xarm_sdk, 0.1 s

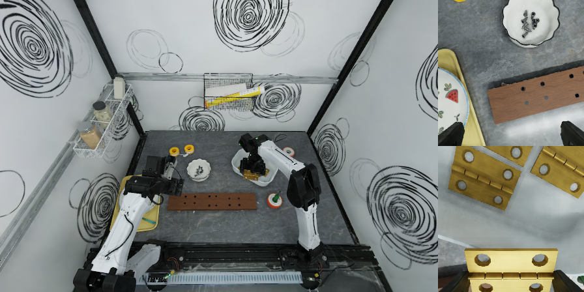R 366 -110 95, 0 -2 -100, -16 -99 2, 76. L 249 262 200, 49 -12 -86, -22 -98 1, 89. Camera -122 74 900, 64 -2 -77, 0 -100 2
right.set_servo_cartesian([365.6, -109.9, 94.6, 178.6, -0.2, -9.0])
right.set_gripper_position(722)
left.set_servo_cartesian([248.8, 261.7, 199.5, 179.2, -30.3, -12.3])
left.set_gripper_position(838)

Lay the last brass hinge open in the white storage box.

right.set_servo_cartesian([383.9, -138.6, 109.8, 178.0, -3.2, -20.8])
right.set_gripper_position(672)
left.set_servo_cartesian([248.8, 261.7, 199.4, 179.2, -30.3, -12.3])
left.set_gripper_position(850)
